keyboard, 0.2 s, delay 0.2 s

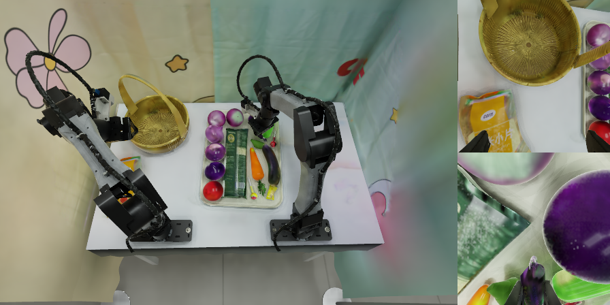R 134 850 574, -12 99 9, 77 3 64, 19. L -304 657 435, 22 84 50, 97 -25 0, 84. Camera 902, 2 87 49, 100 -2 0

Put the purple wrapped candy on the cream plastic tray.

R> f6 x7 L> x1
